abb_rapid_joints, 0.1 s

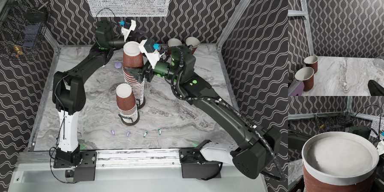R joints 35 77 67 3 -29 -4, 317 2 376, 46 88 -11, 89 -46 0, 90. L joints -21 130 110 22 68 -3, 494 -44 296, 5 -100 -1, -100 -5 3, 90. Camera -46 -25 830, 43 -1 -90, -2 -100 0
T_ROB_R: MoveAbsJ [34.8,77.2,67.4,3.1,-29.0,-3.5], vmax, fine, tool0;
T_ROB_R: g_MoveTo 89.5;
T_ROB_L: MoveAbsJ [-21.2,130.5,109.9,22.3,67.7,-2.5], vmax, fine, tool0;
T_ROB_L: g_MoveTo 89.7;

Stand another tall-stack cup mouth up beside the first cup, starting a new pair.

T_ROB_R: MoveAbsJ [34.8,77.2,67.4,3.2,-29.0,-3.5], vmax, fine, tool0;
T_ROB_R: g_MoveTo 90.2;
T_ROB_L: g_MoveTo 90.0;
